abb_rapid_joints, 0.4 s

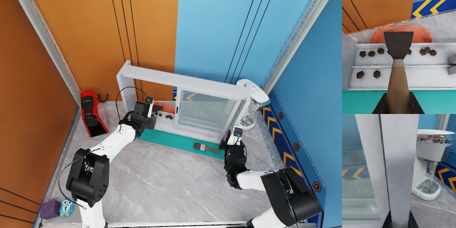R joints 16 94 26 62 31 4, 411 -279 162, 96 -27 -10, -27 -96 0, 17. L joints -21 111 85 -18 -4 -3, 508 125 150, 69 -19 -69, -28 -96 -2, 27. Camera -54 52 901, 62 -4 -78, -3 -100 3
T_ROB_R: MoveAbsJ [15.6,94.0,26.2,61.7,31.4,4.1], vmax, fine, tool0;
T_ROB_R: g_MoveTo 17.0;
T_ROB_L: MoveAbsJ [-21.3,110.9,85.5,-17.7,-3.9,-2.8], vmax, fine, tool0;
T_ROB_L: g_MoveTo 26.8;

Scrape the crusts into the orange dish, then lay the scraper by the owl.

T_ROB_R: MoveAbsJ [15.7,94.4,26.0,63.1,30.8,3.9], vmax, fine, tool0;
T_ROB_R: g_MoveTo 0.0;
T_ROB_L: MoveAbsJ [-19.7,104.9,81.2,-21.5,-2.5,-1.9], vmax, fine, tool0;
T_ROB_L: g_MoveTo 0.0;
